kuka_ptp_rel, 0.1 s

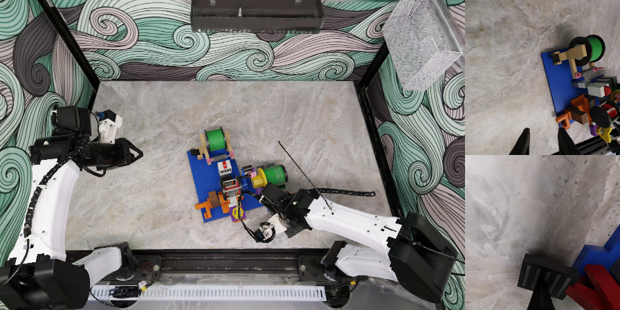R joints 52 75 34 -46 10 -69, 142 -172 35, 19 -6 -98, 85 51 14, 0. L joints 10 69 66 -64 28 -3, 270 265 222, 42 -41 -81, 0 -89 45, 29. Camera -90 0 890, 48 -1 -88, 0 -100 1

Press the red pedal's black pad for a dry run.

R: PTP_REL {A1 -0.42, A2 -1.04, A3 2.73, A4 -3.56, A5 -0.34, A6 0.63}
L: GRIP(29.3)
